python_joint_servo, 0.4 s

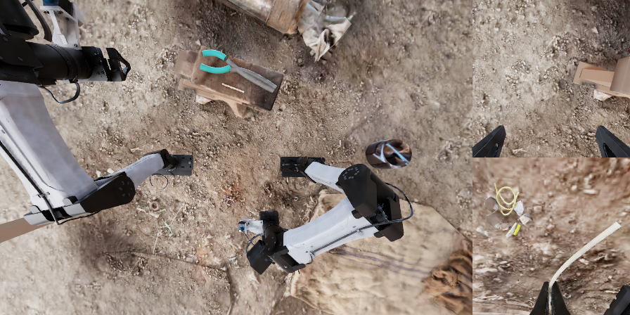R joints 139 92 66 -63 -4 44, -217 -124 89, -5 -4 -100, 100 8 -5, 5. L joints 14 75 93 -81 6 12, 272 350 304, 45 1 -89, 2 -100 0, 94. Camera 47 7 718, -3 0 -100, 2 -100 0
right.servo_j([2.421, 1.613, 1.152, -1.102, -0.062, 0.771])
right.gripper.move(0.005)
left.servo_j([0.246, 1.308, 1.621, -1.421, 0.108, 0.202])
left.gripper.move(0.094)

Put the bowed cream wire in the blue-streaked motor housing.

right.servo_j([2.221, 1.369, 1.037, -1.208, -0.066, 0.825])
right.gripper.move(0.000)
left.gripper.move(0.095)
